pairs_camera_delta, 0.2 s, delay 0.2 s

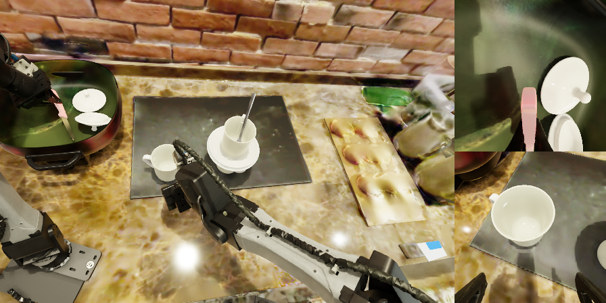R -116 78 631, -48 -22 85, 85 -36 39, 93. L -503 -146 693, 14 20 97, 86 -52 -1, 10. Camera 710, 18 -50 -85

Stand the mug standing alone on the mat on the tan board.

R: position x=-12 y=-11 z=+0 rotation rx=+2.0 ry=-1.6 rz=+0.0 | L: position x=+4 y=+17 z=+15 rotation rx=-2.2 ry=+0.1 rz=-2.7 grip=-10
